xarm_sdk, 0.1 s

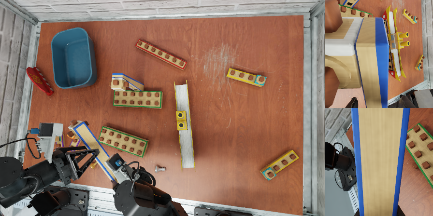R 145 28 172, 5 81 -59, 64 -48 -60, 31. L 230 88 239, 42 -56 -71, -2 -79 61, 45. Camera 318 -181 696, 9 17 -98, 7 -98 -17
right.set_servo_cartesian([145.4, 28.0, 171.6, -134.6, -32.9, 24.3])
right.set_gripper_position(281)
left.set_servo_cartesian([229.5, 87.6, 239.0, 139.1, -20.2, 15.2])
left.set_gripper_position(403)

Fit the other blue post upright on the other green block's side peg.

right.set_servo_cartesian([145.6, 29.0, 174.5, -134.4, -33.6, 24.4])
right.set_gripper_position(0)
left.set_servo_cartesian([219.0, 101.3, 254.2, 139.1, -20.3, 15.2])
left.set_gripper_position(412)
